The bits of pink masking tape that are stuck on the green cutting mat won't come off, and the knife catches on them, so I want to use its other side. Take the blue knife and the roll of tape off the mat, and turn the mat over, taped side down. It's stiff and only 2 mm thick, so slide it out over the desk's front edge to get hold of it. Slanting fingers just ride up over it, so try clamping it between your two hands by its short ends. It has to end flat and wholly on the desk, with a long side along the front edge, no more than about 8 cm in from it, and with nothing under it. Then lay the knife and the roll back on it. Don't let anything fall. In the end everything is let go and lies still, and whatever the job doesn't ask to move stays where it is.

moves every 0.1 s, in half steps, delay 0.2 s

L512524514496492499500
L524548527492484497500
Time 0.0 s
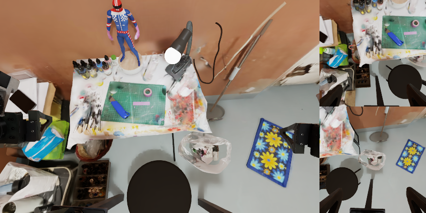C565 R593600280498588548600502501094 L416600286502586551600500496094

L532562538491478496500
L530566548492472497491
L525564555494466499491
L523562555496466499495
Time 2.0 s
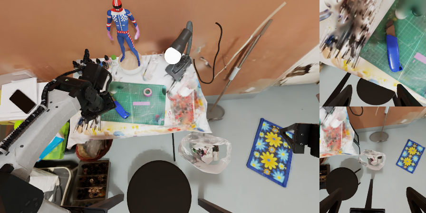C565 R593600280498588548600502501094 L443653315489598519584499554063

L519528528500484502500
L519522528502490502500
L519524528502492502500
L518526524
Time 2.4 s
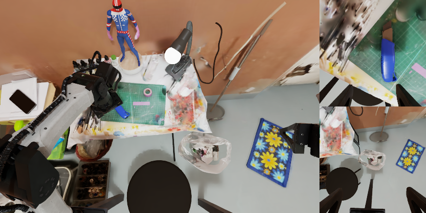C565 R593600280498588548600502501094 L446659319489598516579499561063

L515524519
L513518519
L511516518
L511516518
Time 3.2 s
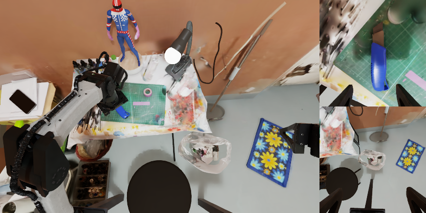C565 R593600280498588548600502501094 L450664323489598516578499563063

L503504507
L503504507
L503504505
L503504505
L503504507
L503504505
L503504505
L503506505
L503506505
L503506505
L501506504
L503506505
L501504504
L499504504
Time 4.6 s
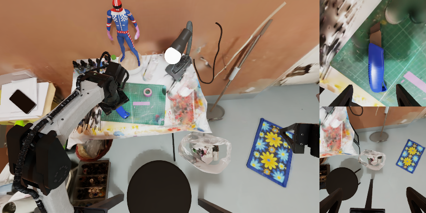C565 R593600280498588548600502501094 L451665324489598516578499563063

L499502504
L498504502
L498504502
L498504502
L498504502
L498504502
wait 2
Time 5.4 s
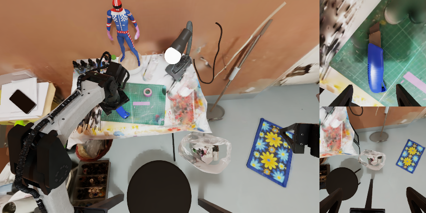C565 R593600280498588548600502501094 L451665324488598516578499563063

hold
hold
L500506500
L502512502
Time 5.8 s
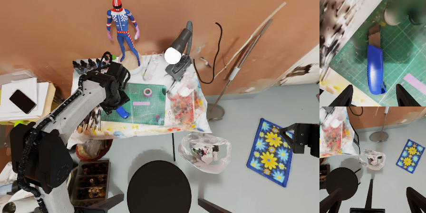C565 R593600280498588548600502501094 L451665325487598517578500563063

L501514504498498500500
L501516504
L501516504
L501514504
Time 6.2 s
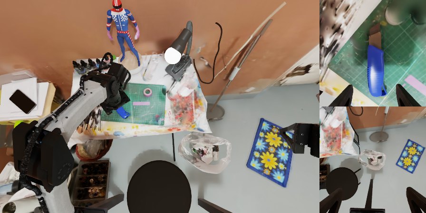C565 R593600280498588548600502501094 L451667325487598515577501563063

L501514506
L501518506
L501518506
L499520504
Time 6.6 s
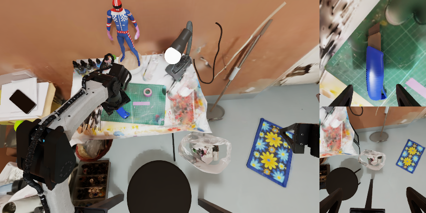C565 R593600280498588548600502501094 L451669325486598515577501564063

L500522502
L498522500
L497526495
L495532493
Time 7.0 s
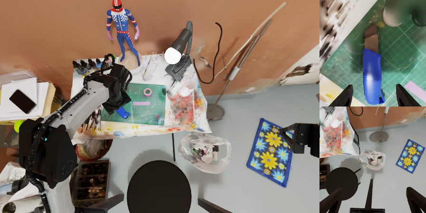C565 R593600280498588548600502501094 L451670327487598517577500564063

L496532489
L496534489
L494536489
L494534489
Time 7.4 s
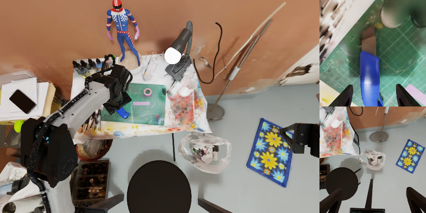C565 R593600280498588548600502501094 L451672328487598517577499564063

L494534487
L494534489
L494532489
L496534489
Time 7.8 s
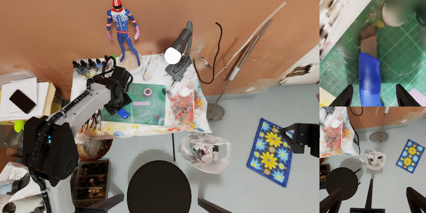C565 R593600280498588548600502501094 L451675327487598517577499564063

L494536487
L494534487
L494534487
L494536487
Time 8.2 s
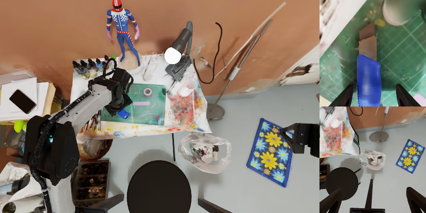C565 R593600280498588548600502501094 L451677328487598517577499564063

L500500500500500500500
hold
hold
hold
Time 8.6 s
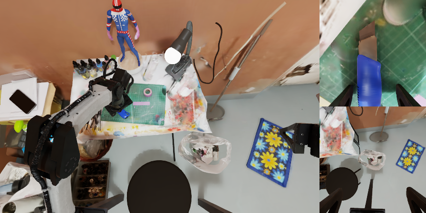C565 R593600280498588548600502501094 L451677328487598517577499564063

L497498495500500500483
L494492491500500500483
L494494491500500500463
L496494491500500500471
L496494491500500500484
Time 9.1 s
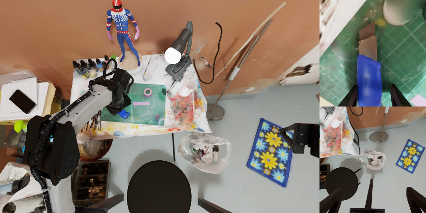C565 R593600280498588548600502501094 L451677328486598517577500564034

L496494489500500500486
L496494489500500500486
L496494491500500500486
L492454490
L487414492
L470398499500510498490
L449390503502518498490
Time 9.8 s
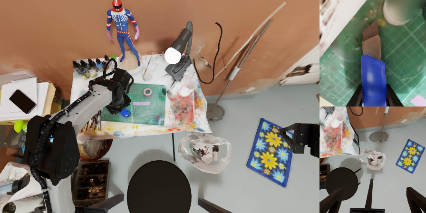C565 R593600280498588548600502501094 L451677327486598517577500564033

L423410498500532498490
L405430497500540498490
L425446497501538496490
L434460496499544496490
